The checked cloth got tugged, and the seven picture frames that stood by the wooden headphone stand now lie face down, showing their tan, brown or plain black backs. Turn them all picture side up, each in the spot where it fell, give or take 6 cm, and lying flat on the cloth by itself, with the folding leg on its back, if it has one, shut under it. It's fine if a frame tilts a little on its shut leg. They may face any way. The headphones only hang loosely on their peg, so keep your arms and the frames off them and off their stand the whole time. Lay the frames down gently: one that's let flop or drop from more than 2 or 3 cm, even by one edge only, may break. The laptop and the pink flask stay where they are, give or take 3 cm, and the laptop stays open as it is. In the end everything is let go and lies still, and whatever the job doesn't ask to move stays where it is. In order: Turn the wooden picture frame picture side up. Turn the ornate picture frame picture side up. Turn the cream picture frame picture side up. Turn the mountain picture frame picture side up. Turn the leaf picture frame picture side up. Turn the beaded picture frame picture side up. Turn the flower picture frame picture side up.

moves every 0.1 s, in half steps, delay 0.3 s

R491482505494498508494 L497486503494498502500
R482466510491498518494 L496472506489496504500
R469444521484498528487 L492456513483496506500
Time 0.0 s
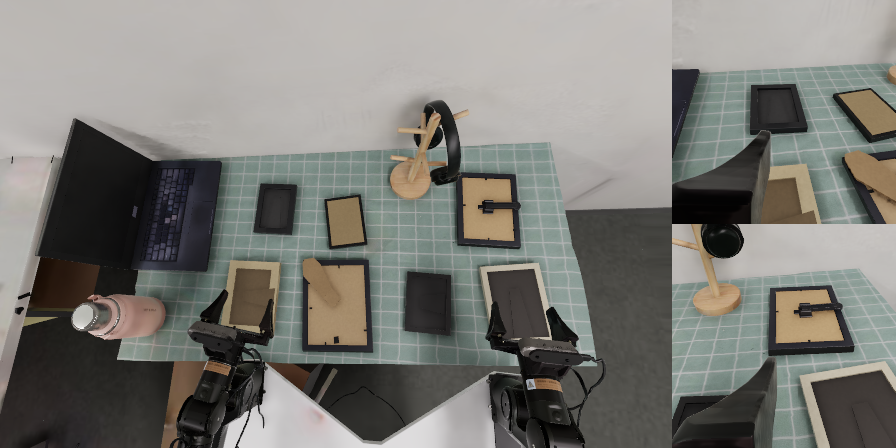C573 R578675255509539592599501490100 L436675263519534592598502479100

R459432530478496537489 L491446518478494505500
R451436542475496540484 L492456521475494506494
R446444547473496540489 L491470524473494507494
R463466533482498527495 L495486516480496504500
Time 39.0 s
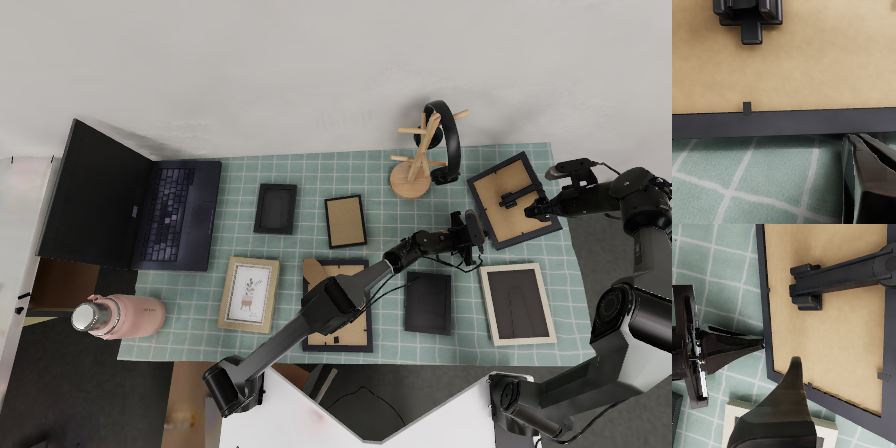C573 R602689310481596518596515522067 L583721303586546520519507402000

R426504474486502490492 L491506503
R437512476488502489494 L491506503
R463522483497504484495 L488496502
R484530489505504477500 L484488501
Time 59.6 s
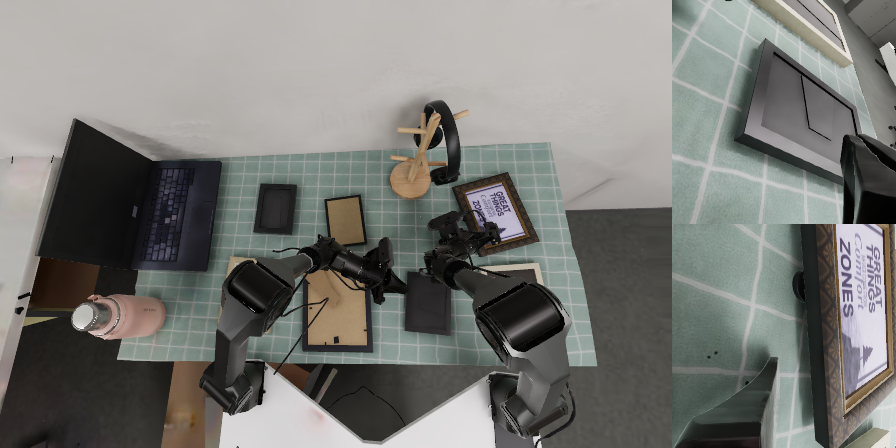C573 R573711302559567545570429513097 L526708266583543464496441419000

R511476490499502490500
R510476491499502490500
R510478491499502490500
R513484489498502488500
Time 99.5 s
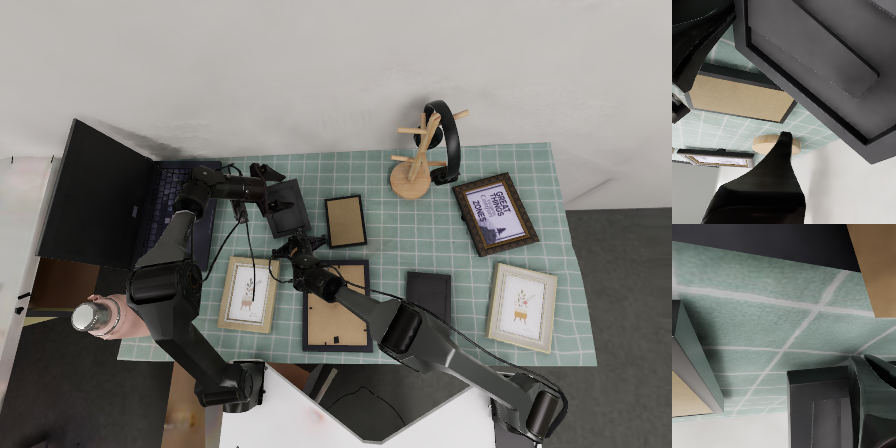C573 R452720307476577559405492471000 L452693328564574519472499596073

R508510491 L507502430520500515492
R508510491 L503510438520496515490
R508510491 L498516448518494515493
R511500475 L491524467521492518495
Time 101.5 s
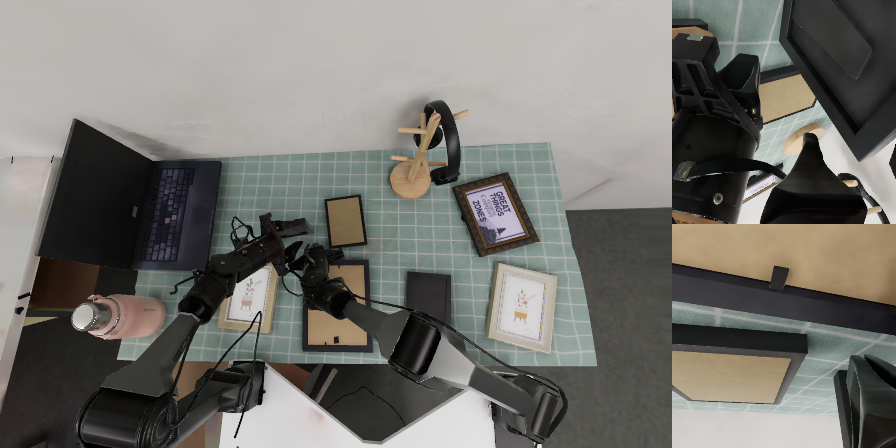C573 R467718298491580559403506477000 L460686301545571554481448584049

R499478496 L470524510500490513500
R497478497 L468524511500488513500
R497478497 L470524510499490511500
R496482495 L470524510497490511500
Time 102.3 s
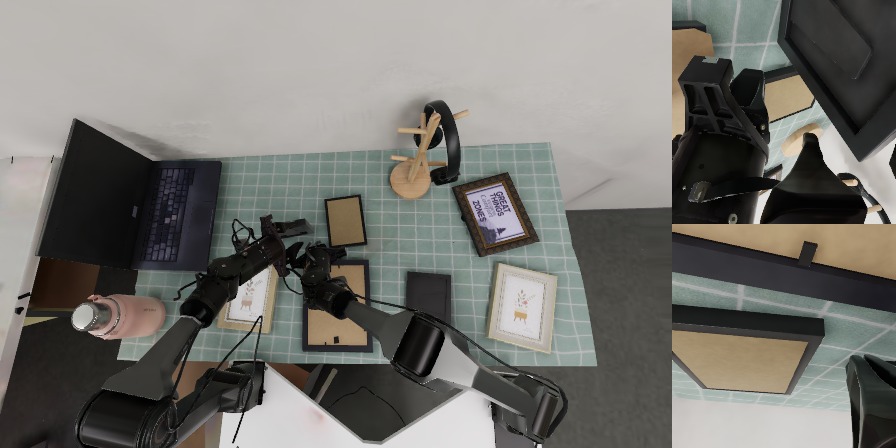C573 R469715299493579561403507479000 L460686301544570555481447583049

R495498497 L468522513499490511500
L468524513499490511500
L468524513497488511500
L468524513497488511500
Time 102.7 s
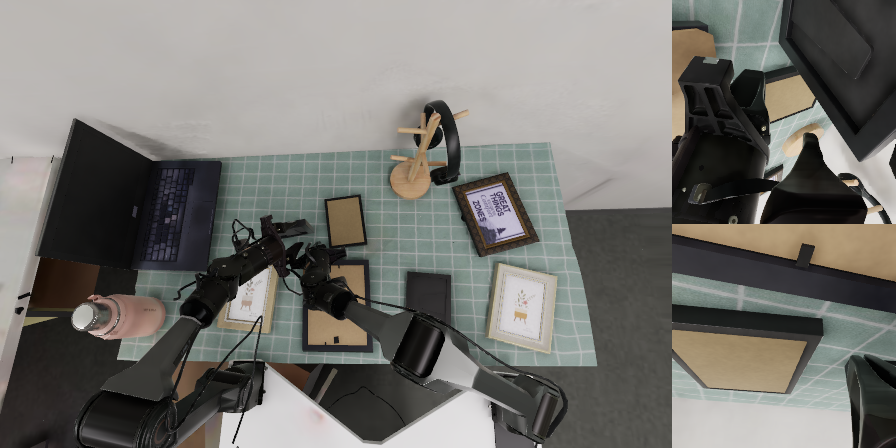C573 R469715299493579560403508479000 L460686301544571555481447583049

R500500500 L500500500500500500500
hold
L496504501
L482502515502494506500
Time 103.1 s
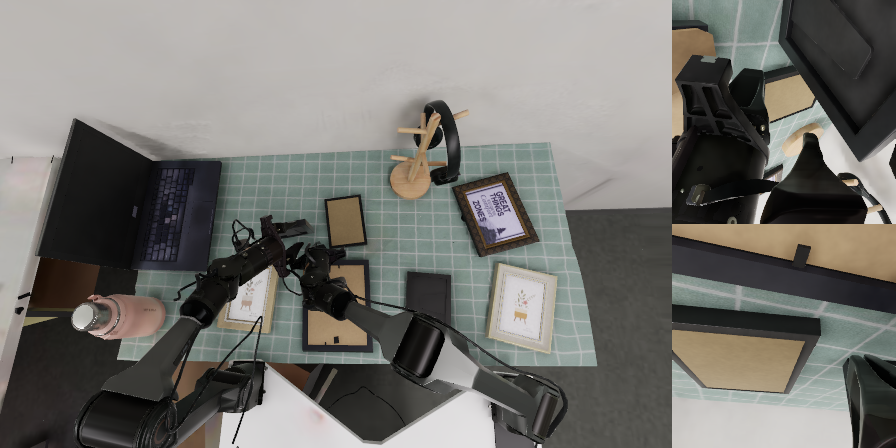C573 R468715298493579560403507479000 L460686300545570555481447583048

L473502521505490509500
L470502525505488509500
L469502527506488511500
L470502525505488509500
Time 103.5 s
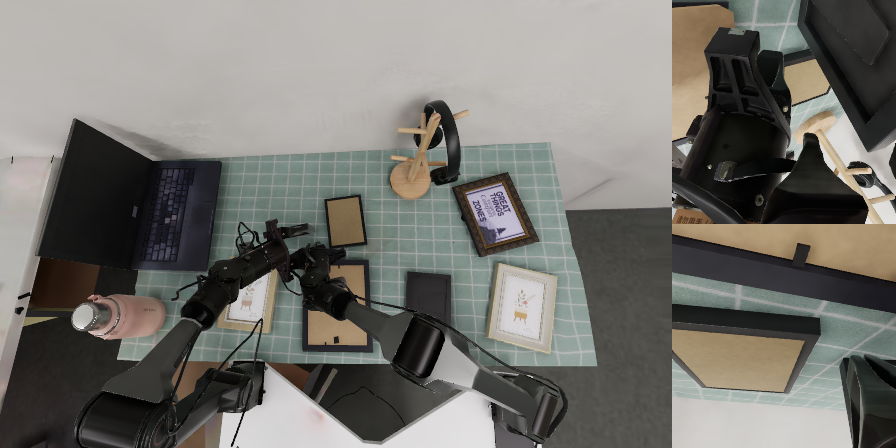C573 R468715298493579560403507479000 L464686297550570551484450585048

L471504526505490509500
L473508528504492507500
L476510529501494504500
L480510530501494502500
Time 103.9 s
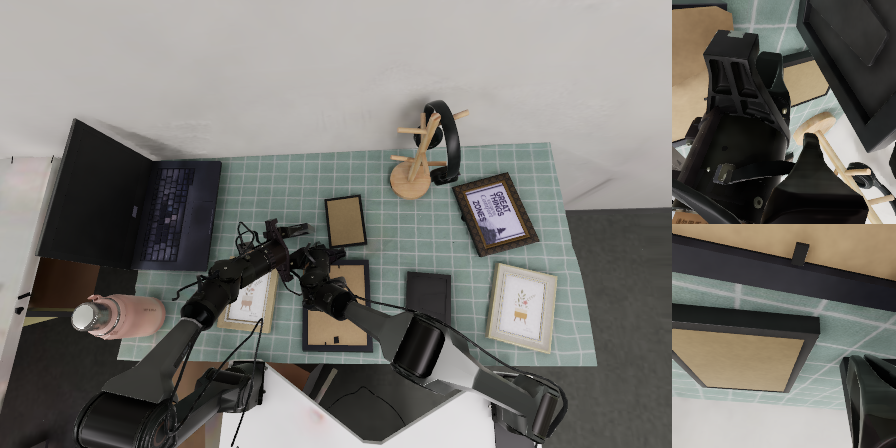C573 R468715299493579560402507479000 L463686298548570552483449584048

L483510527
L487510517
L489510516
L489512516
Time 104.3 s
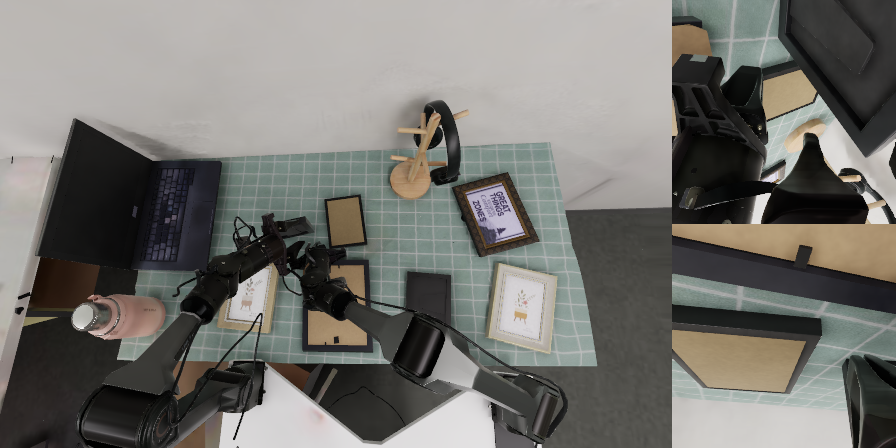C573 R469715298493579560403508479000 L461686302547570555483447583048

L489510518
L490510514
L490512509
L491512505
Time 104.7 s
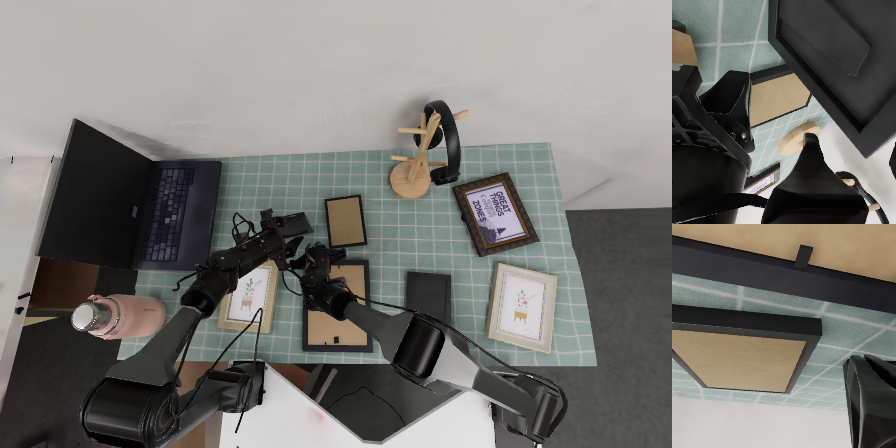C573 R469715298493579560403508479000 L460686305546569555482446582048

L491512503
L492512501
L492512501
L494512500
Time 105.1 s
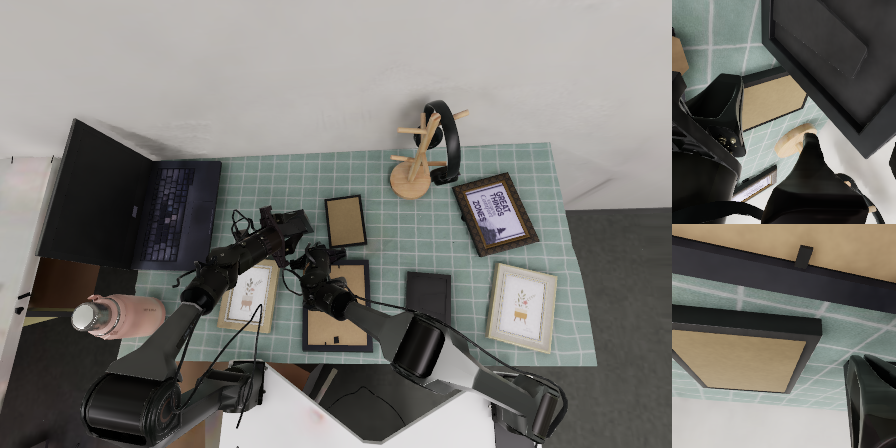C573 R469715298493579560403508479000 L460686306546569556482446582048

L496510499
L495510497
L497510497
L497510497
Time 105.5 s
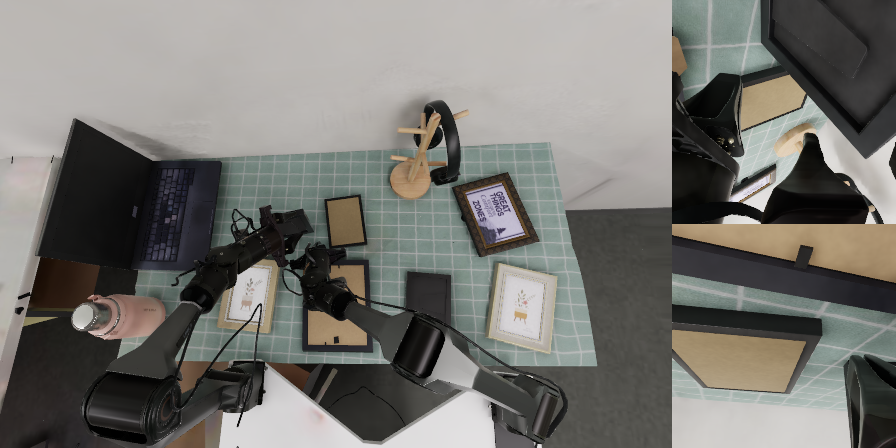C573 R469715298493579560403508479000 L459686307546569555482446582048

L497508497
L497508497
L497508497
L497508497
L497508497
L497508497
R530494503501504489500 L497508492
R560490503502508480500 L498508488
R582486505504510473500 L499508485
R592482505505512471500 L500510481
R597480508505512469500 L501510478
R587482509504512473500 L501506478
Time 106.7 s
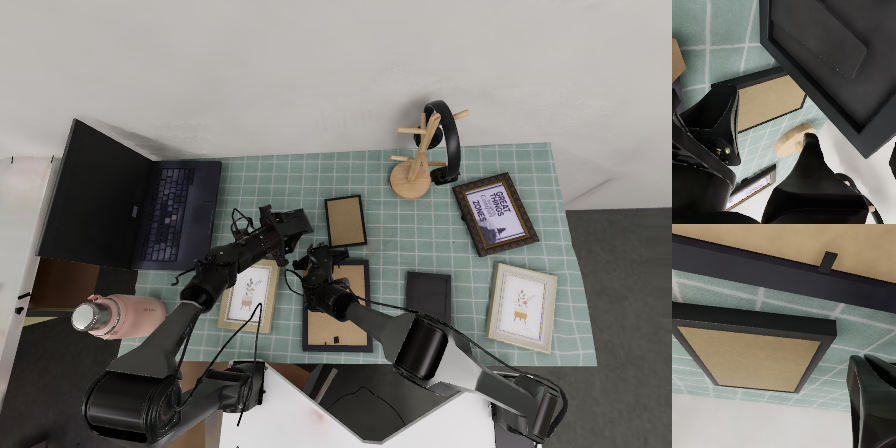C573 R473714298498579561403512480000 L459686307546569555482446582048

R589480507506512473500 L500506481
R592478503505512471500 L499506485
R573482505503510478500 L498506488
R571478504503512478500 L501482489
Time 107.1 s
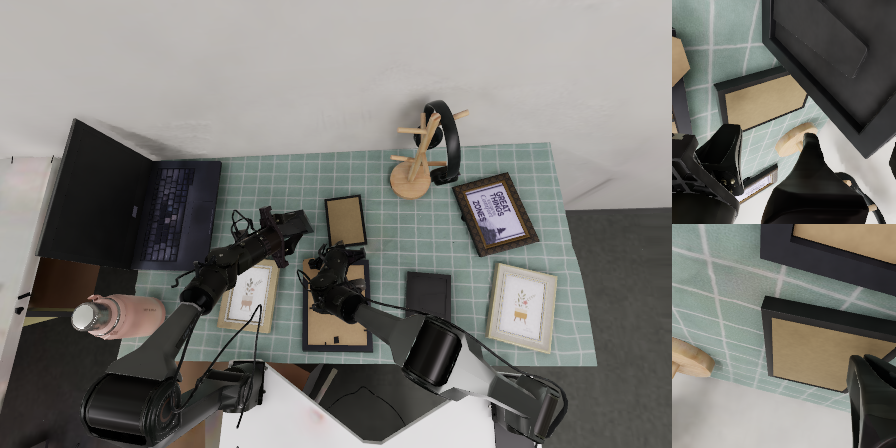C573 R487711298514577562405528486000 L459686306546569555482446582048

R575478503503512478500 L503458489500498500500
R576476500504510475500 L490468495501492504512
R574476501503510476500 L478474511505488509512
R551484502503508482500 L482474533509490508528
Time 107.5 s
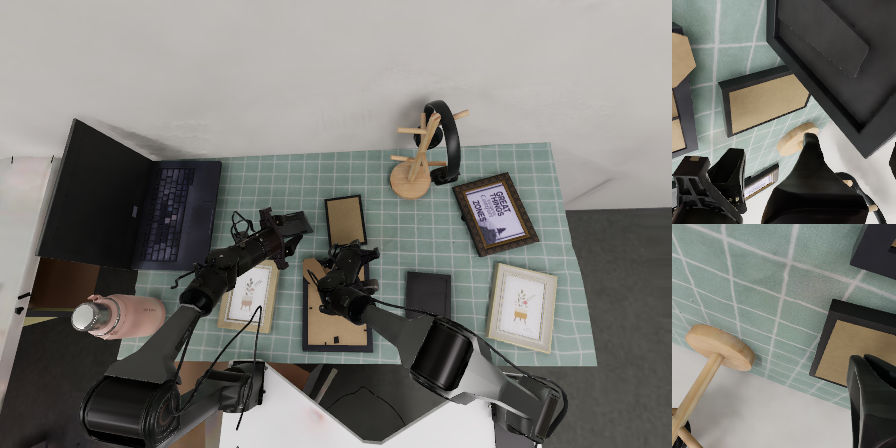C573 R496708297524574563408537491000 L459686304546570554482448583048

R531490505501504489500 L487474549509494503523
R518494504500502494500 L497496547506498498526
R514496504 L502514539503502495516
R514498504 L509506527504502494508
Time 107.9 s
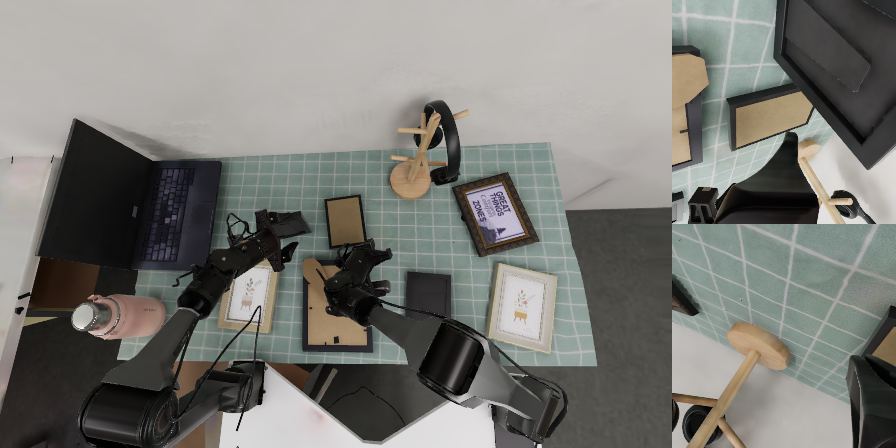C573 R505705297533571563411545495000 L455687305539575554480450584075

R514498504 L515498508502502493481
R511498503 L518492496499502492481
R507498502 L519496487496502493490
L520498483496502493500
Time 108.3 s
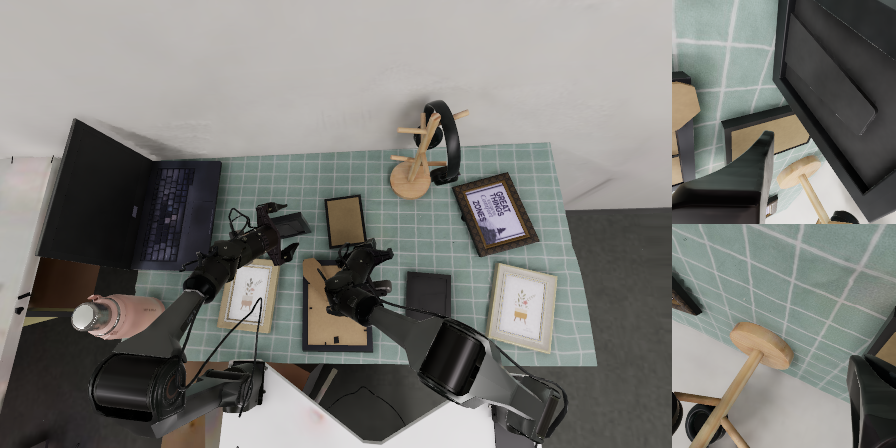C573 R506705297534570563412546496000 L453694308538577551479453586087

L522496484495502491500
L523492486497504492500
L523486488495504491472
L525482486493506492472
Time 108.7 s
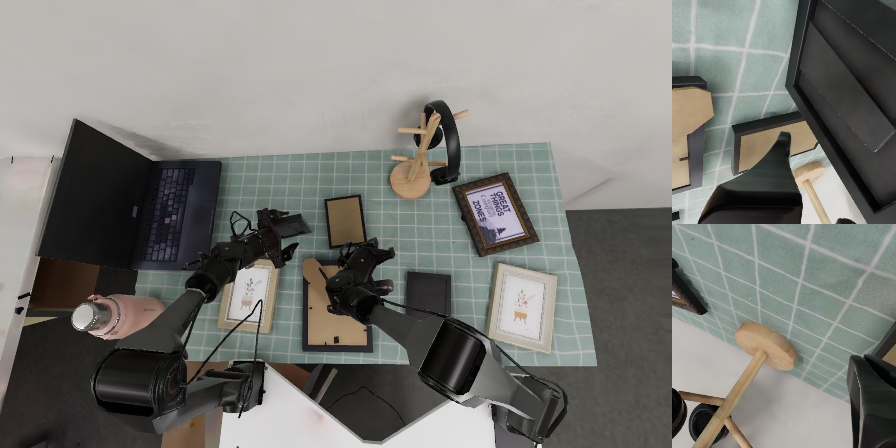C573 R507705297535570562412548496000 L453697306538579549478457587077

L525480486491506490485
L523478486491504490500
L522478491493504492500
L518476498497504492460
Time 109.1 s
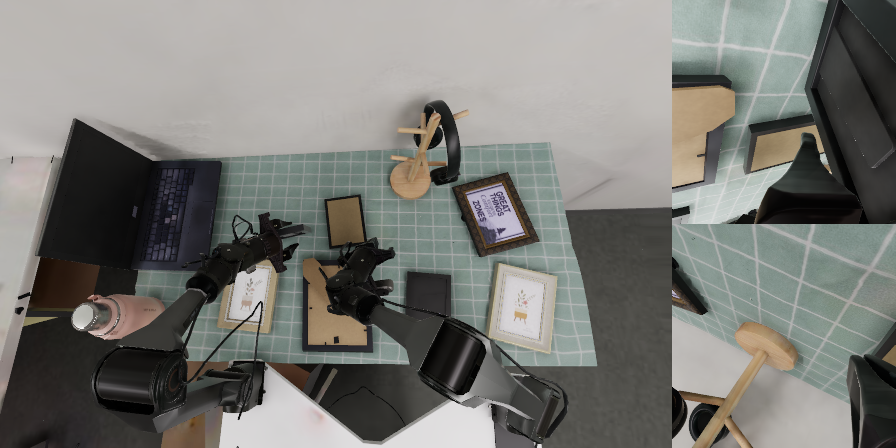C573 R507705297535570562412548496000 L454699303539581544477463590051

L516474505503504495460
L515474508504504494472
L515476508504502494490
L517480501503502495492
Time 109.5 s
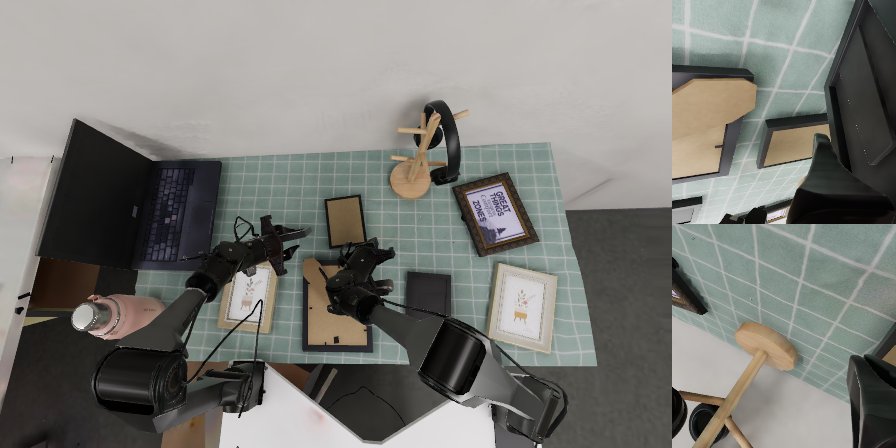C573 R507705297535570562412548496000 L455699301541582539477468592018

L515482501503502495492
L515484499503502495492
L513486500
L508488504
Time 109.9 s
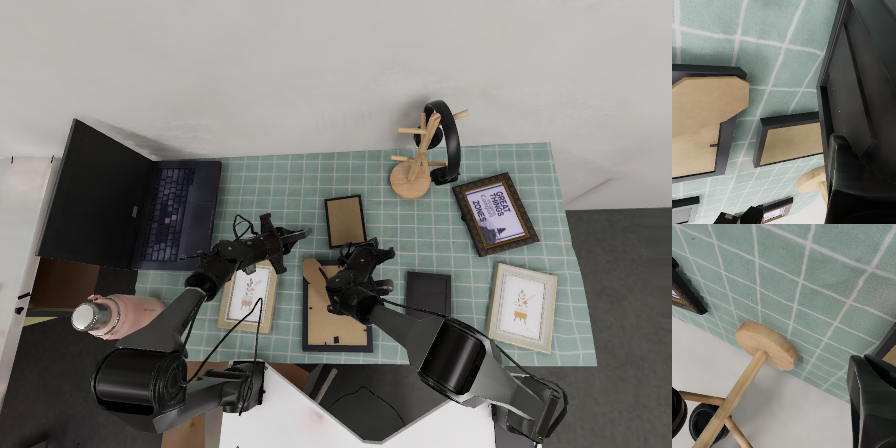C573 R507705297535570562412548496000 L455698301541582539477467592016

L502490506
L498490507
L496492508
L496496508
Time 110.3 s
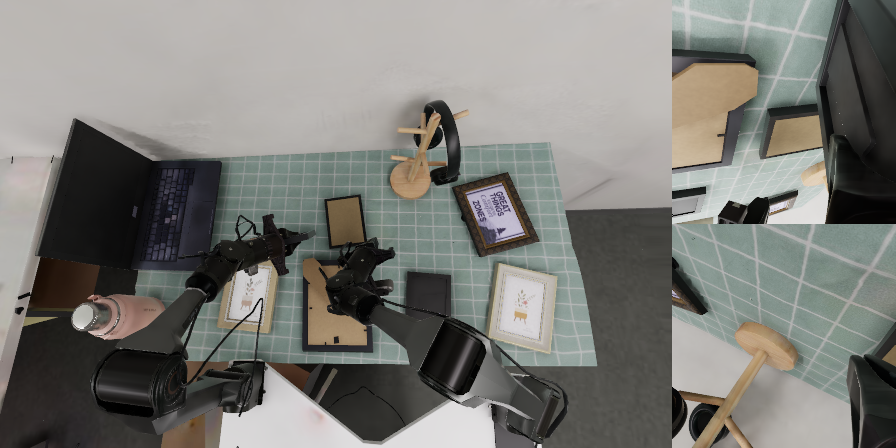C573 R507705297535570562412548496000 L457698300544582538478469593016

L496498506
L496498506
L497498505
L497498503
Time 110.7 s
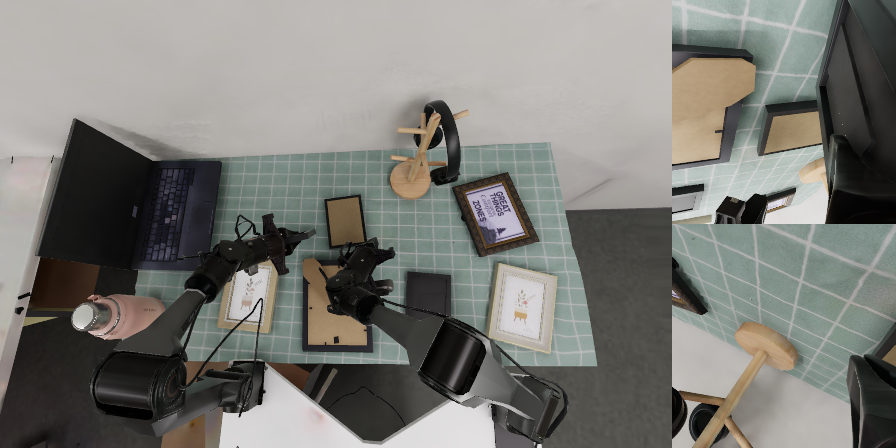C573 R507705297535570562412548496000 L457697300544581539477469592016

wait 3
R512496498501502496500 L490480514507508502490
R523492499502502493500 L482460523514516504490
R525490498502502493500 L471464535523526505490
R518492498502502493500 L471478535525532504490
R510496499 L470496537526536502490
R506498498 L471508539525536500490
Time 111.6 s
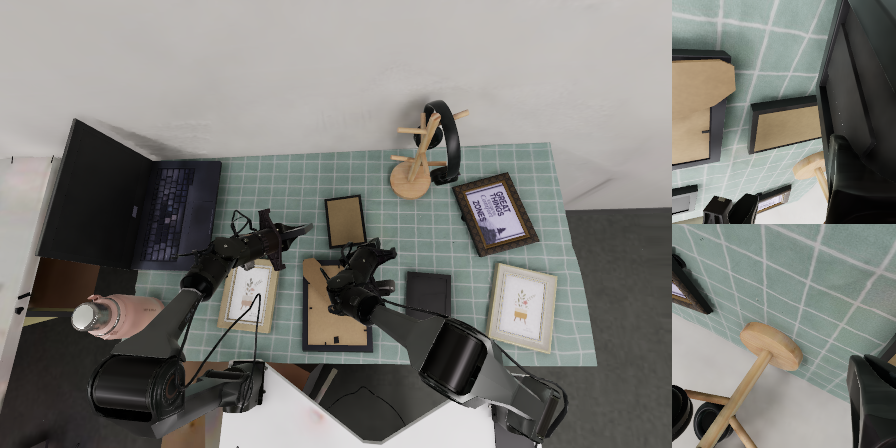C573 R509704297537569563414550497000 L455692305545579543483461590016

L469516540525536498490
L469518540527536498490
L470522542528536495490
L470526542527538493490
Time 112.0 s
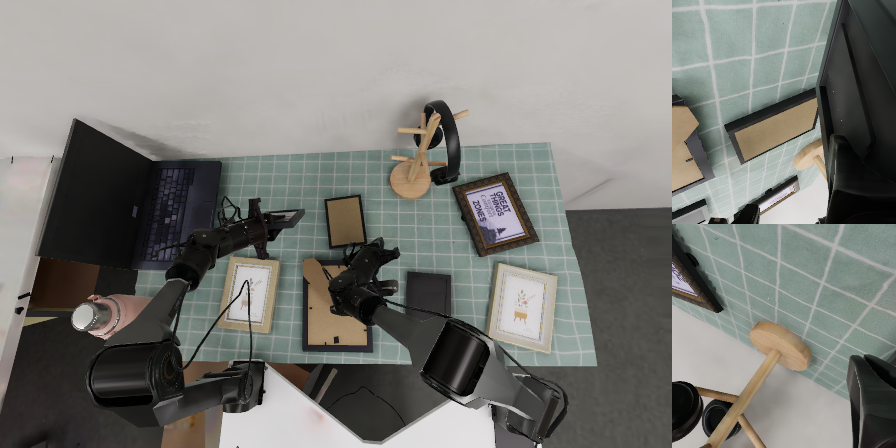C573 R511703297539568563414552497000 L448691312551573546500446584016

L470532542527538491490
L471534539527536491490
L474540536524534490490
L477546533522530489490
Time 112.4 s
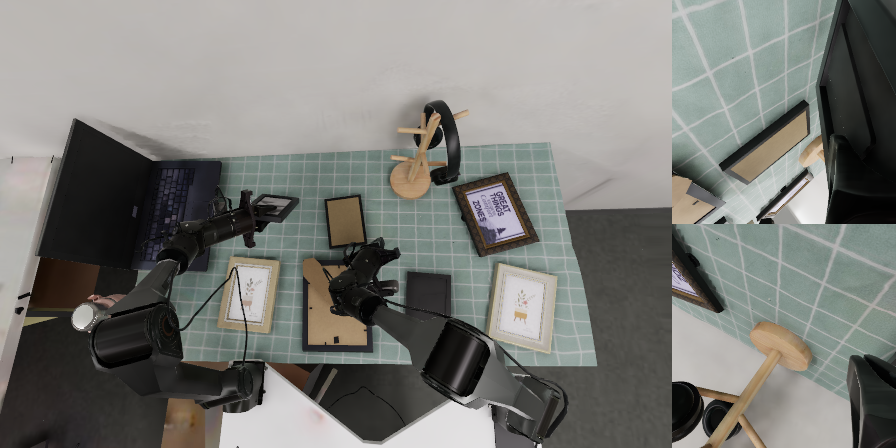C573 R511703297539567563415552497000 L442695319559566546514435575016

L491538518513522489490
L501526504507512489490
L509512495501506491505
L511504494499504492500
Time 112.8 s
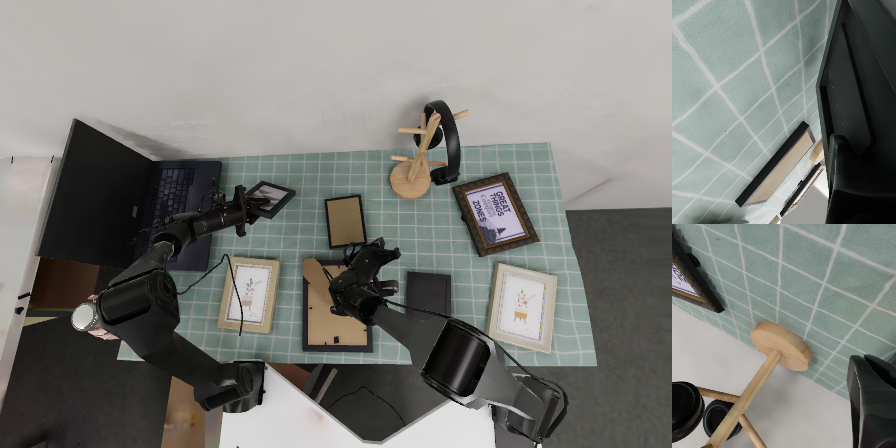C573 R511703297539567563414552498000 L435703327568558544524425562016

L510504492499504492519
L509508489499506490519
L510516491499506490535
L510524492497506491525
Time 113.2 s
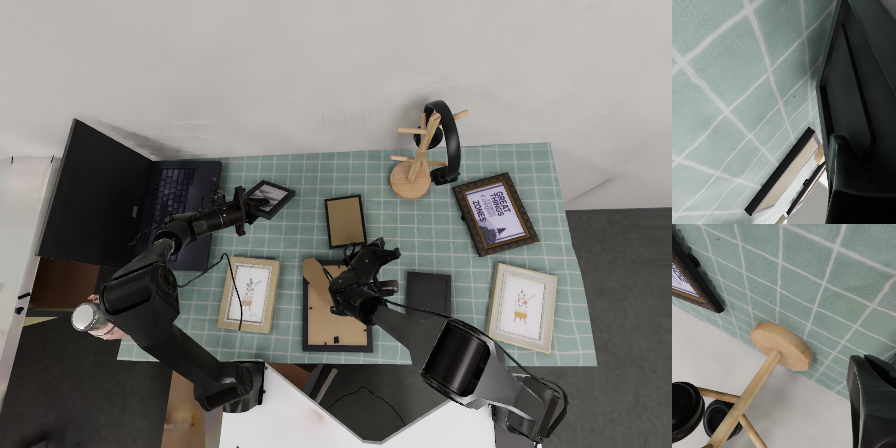C573 R511703297539567563414552498000 L435704327569557544525424561019

L509530497497506491534
L511532501497506491523
L511530503497504491528
L511528503495504491518
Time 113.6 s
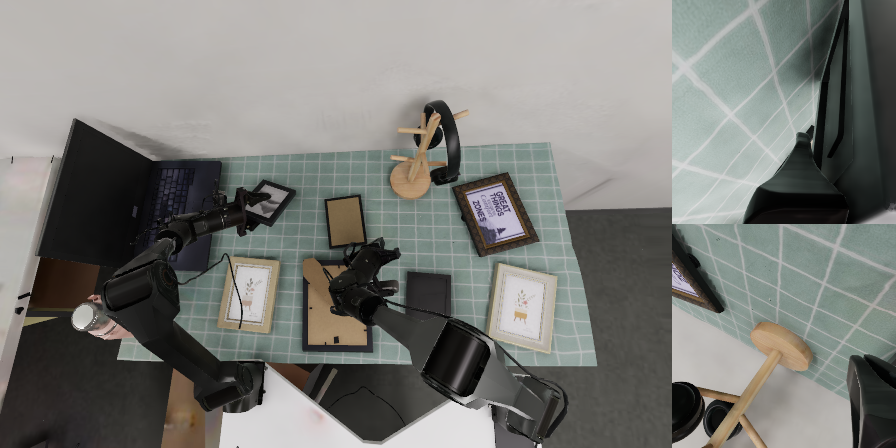C573 R511703297539567563414552498000 L436706327571556542525424560069

L502520474495502491509
L493512447497502491500
L489508430497502491500
L486504427496502493500
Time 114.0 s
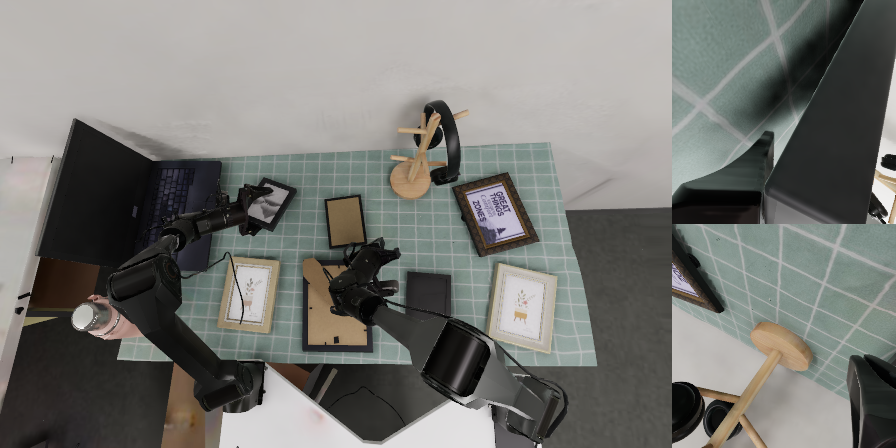C573 R511703297539567563414552498000 L436710328572556541525424560096

L494504445496502495500
L499496452496504495500
L500490456496504495500
L505490463496504495500
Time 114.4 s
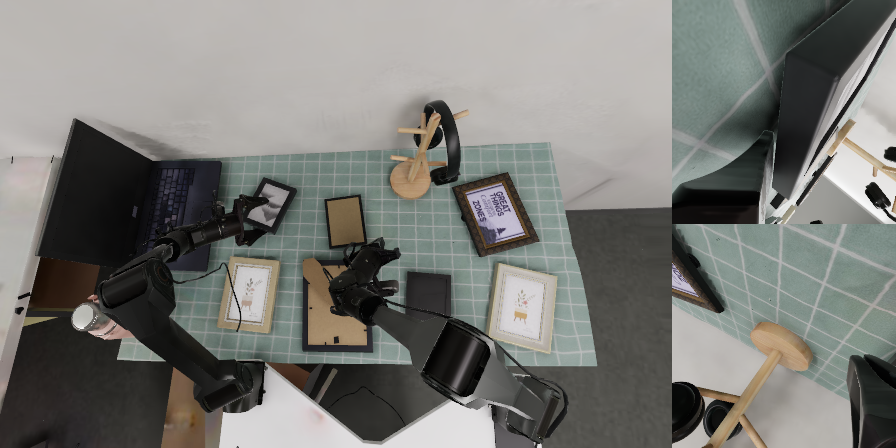C573 R511703297539567563414552498000 L432711320573555542523423560097

L509484470497504492500
L510482473497504492500
L511482475497506492500
L511482475496504493500
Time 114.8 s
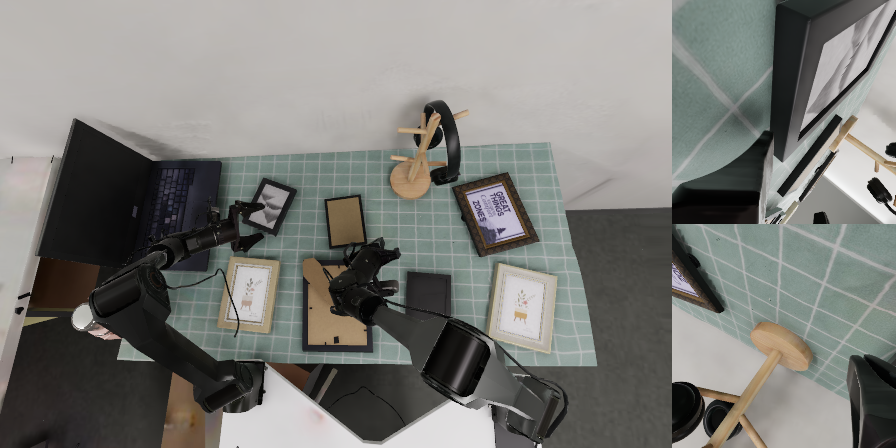C573 R511703297539567563414552498000 L430709316572555542524424560097

L511484475494504494500
L511484477494502494500
L511484477493502492500
L513492477493502492500
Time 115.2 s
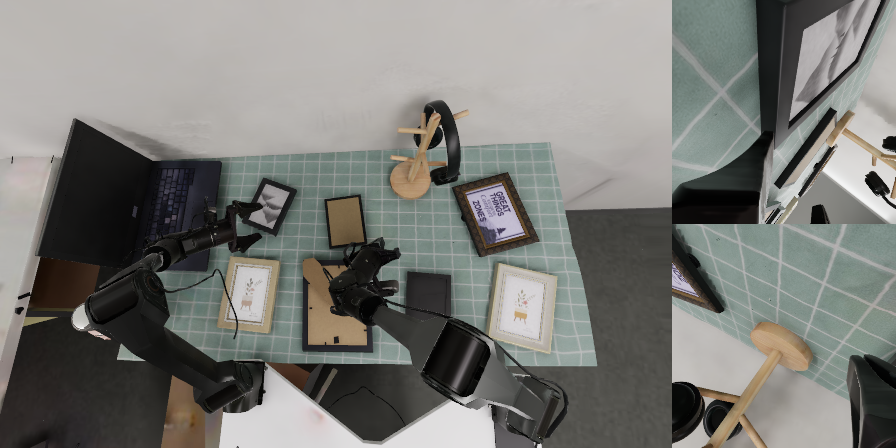C573 R511703297539567563414552498000 L430706316573555542524423559097

L514498479493504492500
L512502479493504492500
L513502481493502492500
L511502482494502494500
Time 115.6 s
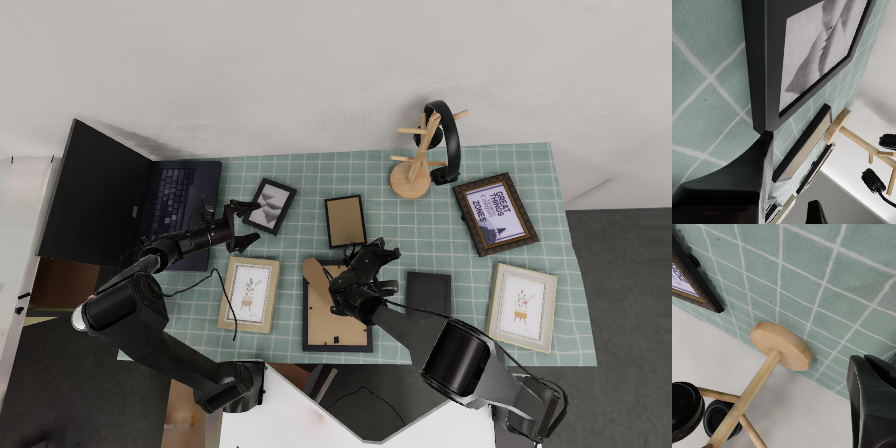C573 R511703297539567563414552498000 L430703315572555542524423559097

L511502482494502494500
L510502486496502493500
L508500491
L504502494
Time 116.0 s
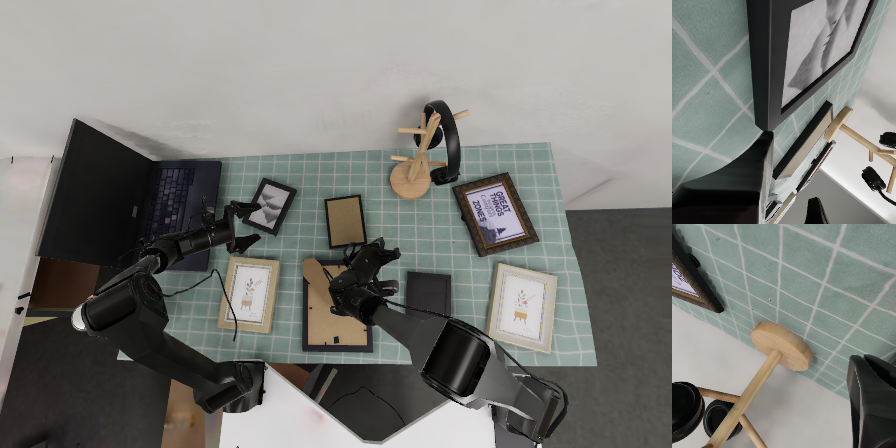C573 R511703297539567563414552498000 L431704314573554541524423560097

L501502497
hold
hold
hold
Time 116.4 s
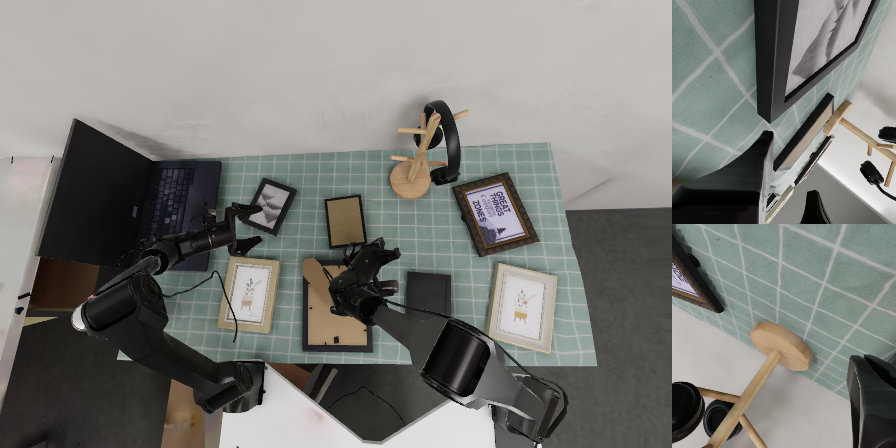C573 R511703297539567563414552498000 L432703313575553540523424560097

R496502499501502502500 L507496502506508504500
R491502499502504506500 L512488504511516509500
R485504499503508509500 L520482510521528512500
R478506499504510511500 L528474516528536516500
R472510499504512513500 L537472522532542519500
R473514496502514514500 L539476523532542519500
R473516496503514516500 L542482524532544519500
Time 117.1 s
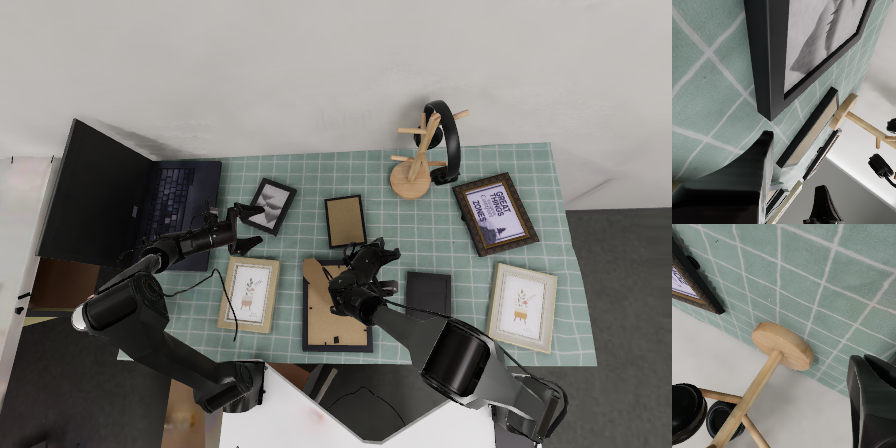C573 R510703297539567563413549501000 L434702313577554535531421553097

R473516496501514516500 L544486525532542519500
R473516494501514516500 L551496527532542519500
R473518494501514515500 L556504528529542518500
R472518492502514514500 L559512531529542518500
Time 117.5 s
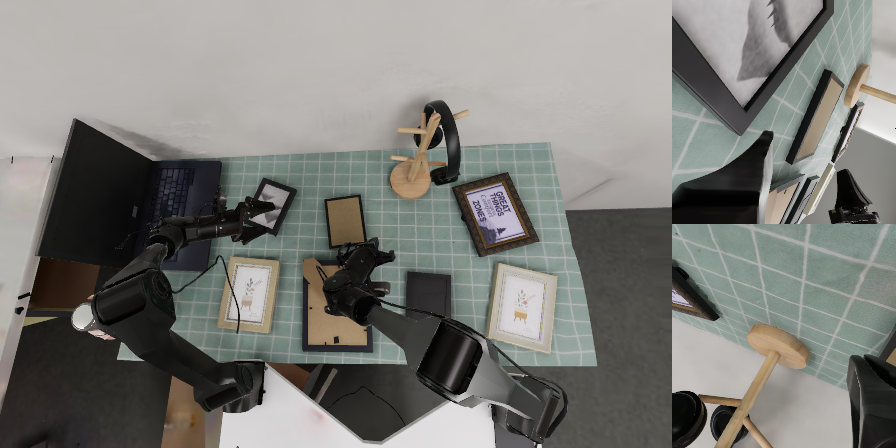C573 R507704297538568563410543508000 L440699316578556526549418530097

R472518492502514514500 L559514533529542518500
R472516492503514516500 L561518531531542517500
R473516494501514516500 L561520531531542517500
R473516494501514516500 L556522530531540517500
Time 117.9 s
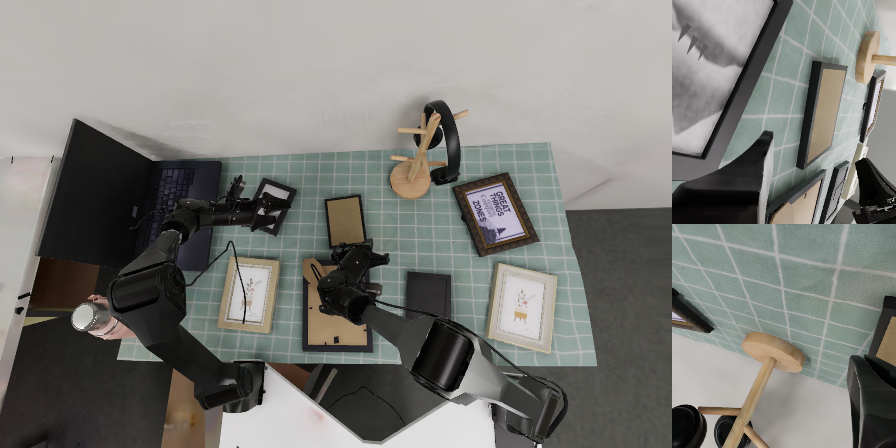C573 R503705297537569562408536515000 L450700319579560516560420505097

R473514494501514516500 L554522529531540517500
R472514492503514516500 L549522526533540517500
R472514492503514516500 L544520525533540517500
R472514492503516516500 L539518523533540517500
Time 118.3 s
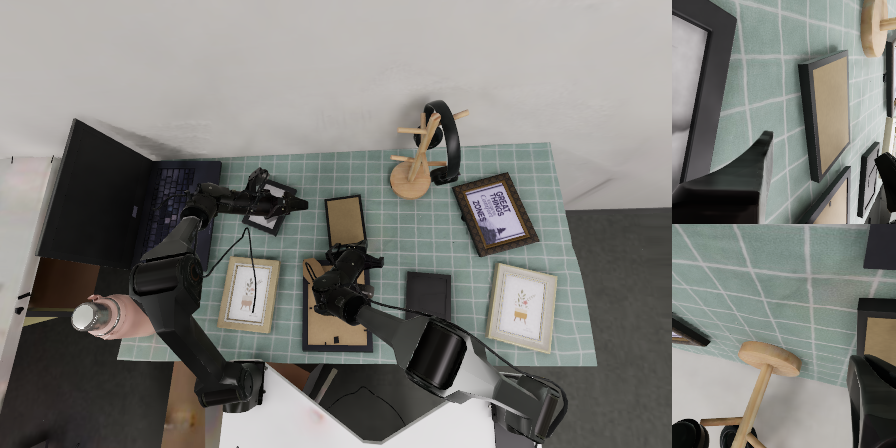C573 R500707297536571561407529522000 L460703322577564506564426479097

R472514492501516516500 L537516522533540517500
R472514492501516516500 L535514518533540517500
R472514492501514516500 L537514517532540515500
R472516492501514516500 L539512517532540515500
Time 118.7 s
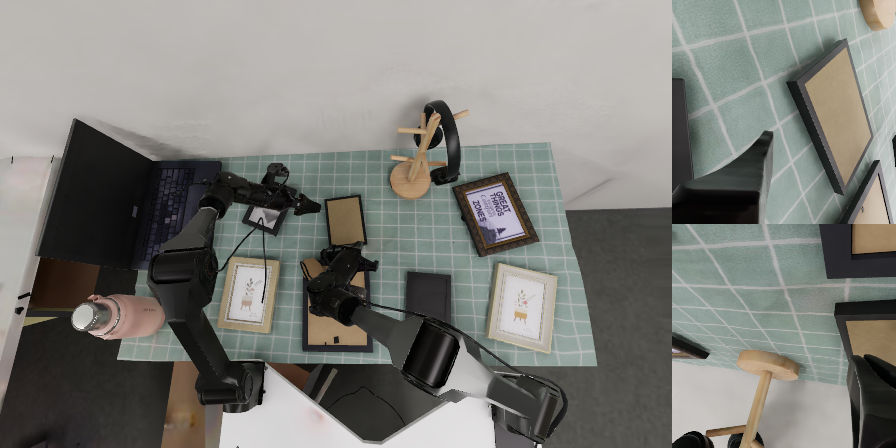C573 R496708296535572560407521529000 L466705324572569500561436454097

R472516490501514516500 L543510515532542515500
R472516490501514516500 L549510513532542513500
R472516490501514516500 L555508513532542513500
R473516490501514515500 L556508511528538510500
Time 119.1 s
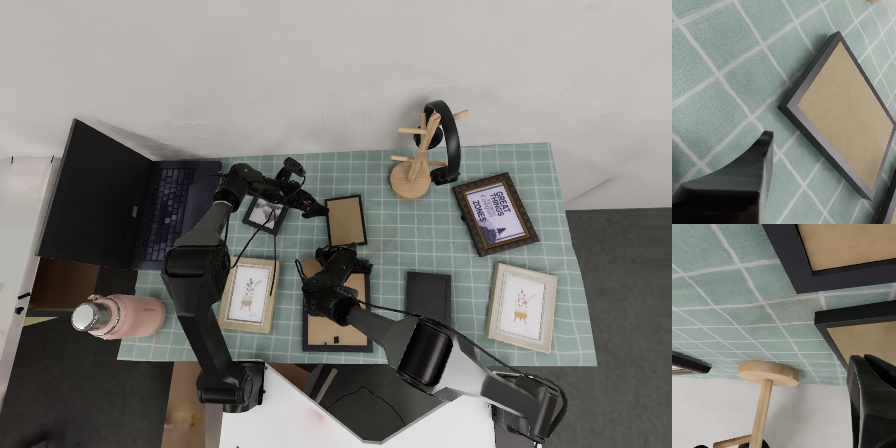C573 R493709296534573559408515535000 L471707325567574495554447435097

R475516489500512513500 L551506508523532507500
R480514490499510511500 L543504509521526506500
R483512493499508509500 L535504510518520504500
R485512494498506507500 L528502510516516503500
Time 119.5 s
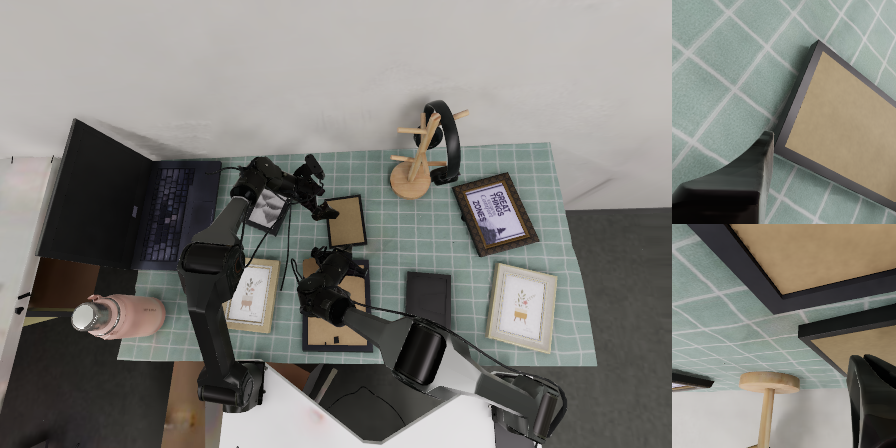C573 R490710295533574558410507542000 L480709326561579491538461416097

R485512494498506507500 L527502510513514502500
R485512494498504507500 L525502511513512502500
R487510492498504507500 L525500511511512503500
R487510492498504507500 L527500510511510503500
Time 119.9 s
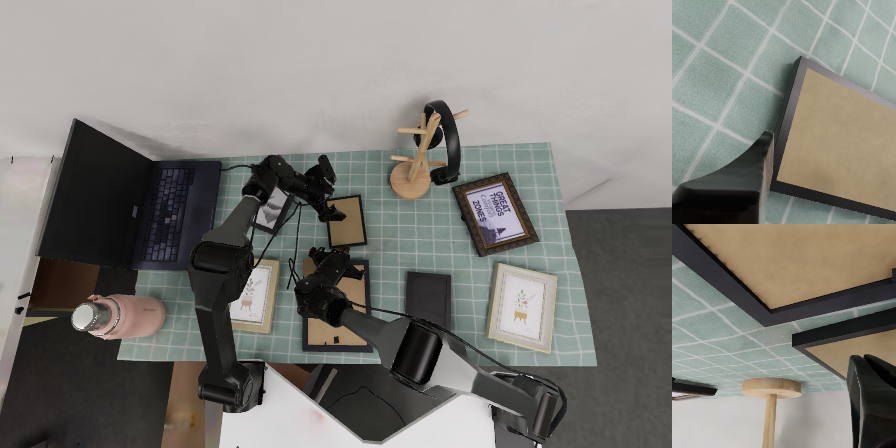C573 R488711294533575558411504545000 L484709325559580490530467411097

R485510494498504507500 L522500510511510501500
R488510496498504507500 L517500507508506499500
R488508496 L511500509506504500500
R490508495 L508500510506502500500
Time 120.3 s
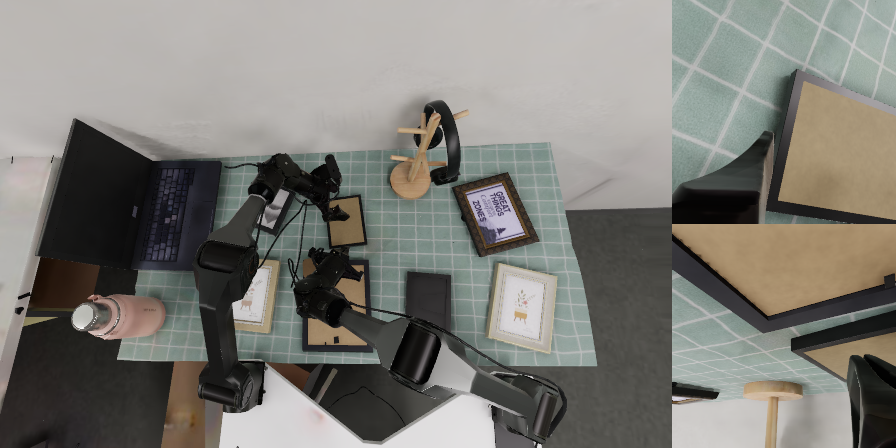C573 R488711294532575557411503546000 L487710326557581490526470408097

R491508497 L508500510
R491508497 L509498508
R492508496 L507498508
R493504498 L504500507
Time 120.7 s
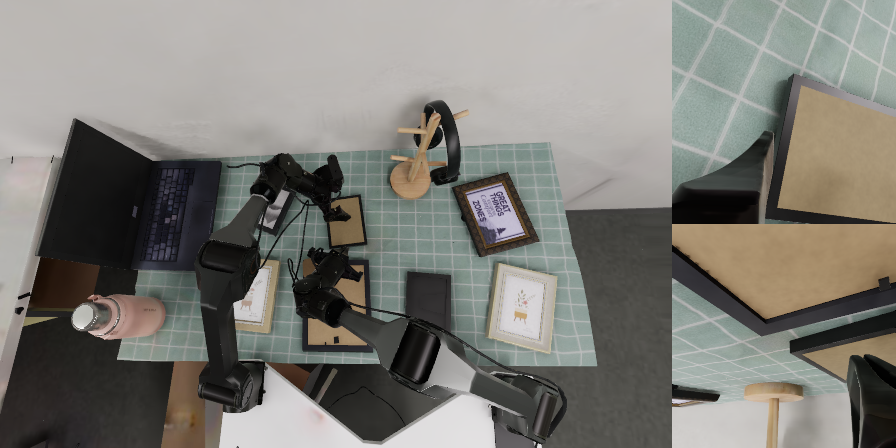C573 R487712294532576557412502547000 L487710326557582490525471407097

R496502499 L502500506
R496500499 L499500504
hold
hold
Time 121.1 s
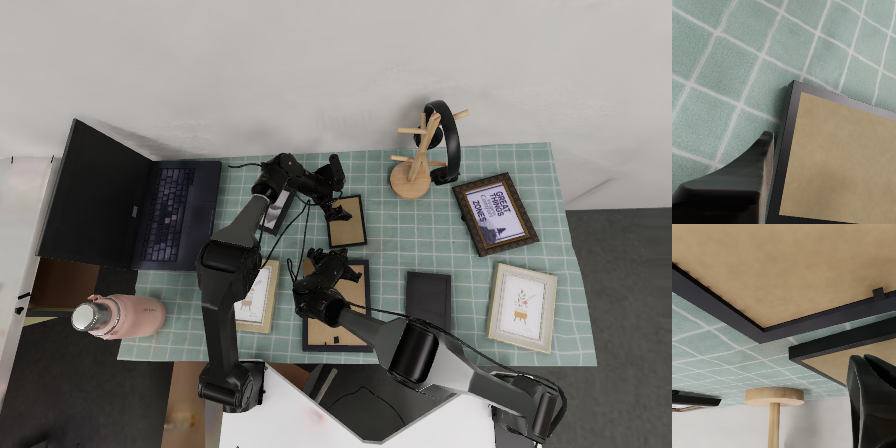C573 R487712293532577556412502548000 L488710326557582491524473407097

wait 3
R499516504 L501518497
R499534509 L502536493
R499542511 L501544489
R502540512 L503546482
R502528514 L504534480
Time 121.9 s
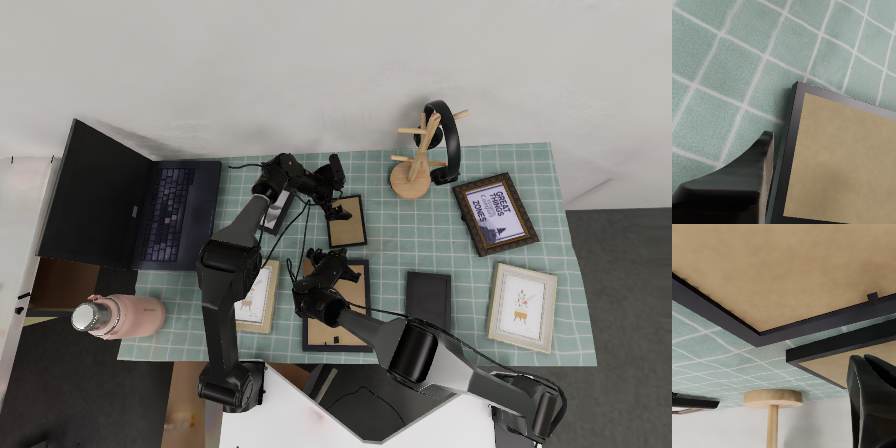C573 R486714293531577556412501547000 L488711327557582492524474406097

R503520516 L506524479
R505518515 L507516477495500497500
R507516515 L508512474493502498500
R508512512 L508506479495502497500
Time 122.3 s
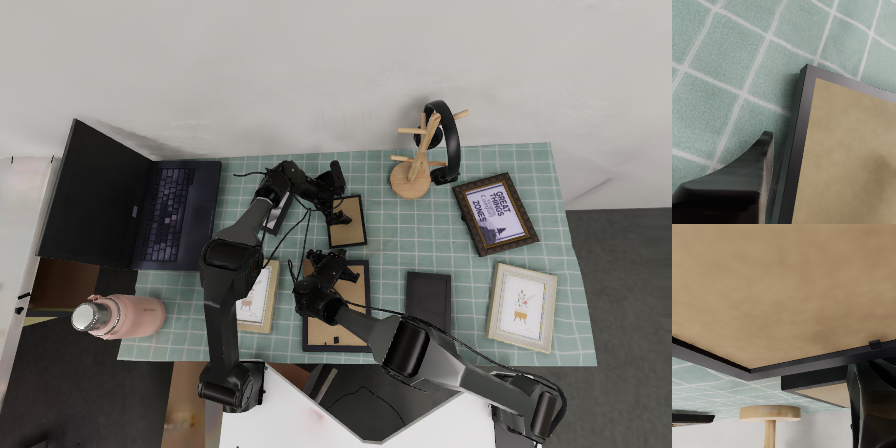C573 R485719294530577556412501547000 L488717325556582492524475406097

R508510512 L508506474493502498500
R511510513 L509506470491502499500
R511512513 L509506470491502499500
R513512513 L507500470492504501500
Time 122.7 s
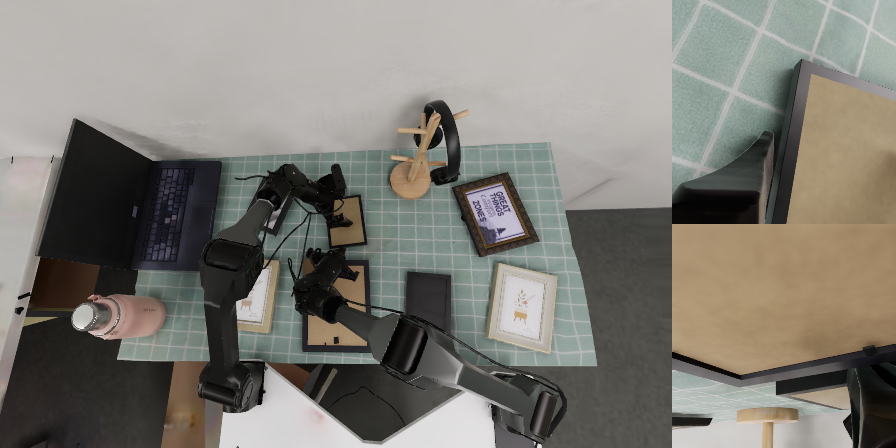C573 R484720295530577556412500547000 L489718324557582492523475406097

R512510511 L507496470492504503500
R514512510 L507492470491504503500
R514512510 L507494470491504503500
R514512510 L505494471490504501500
